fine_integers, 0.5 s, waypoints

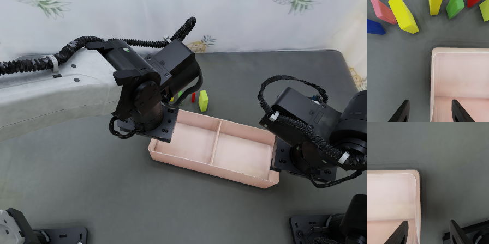R 135 -207 80, 17 -11 -98, -31 -95 5, 53. L 223 72 81, 18 -4 -98, -29 -96 -2, 53. Camera -2 33 571, 43 -5 -90, -5 -100 3
13503,-20696,8023,30107,-4672,2782,5285,22346,7202,8111,30843,-4651,2909,5255

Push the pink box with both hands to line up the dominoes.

14457,-19652,5986,30523,-4817,3155,4109,22908,6564,5933,30624,-4627,3178,4095
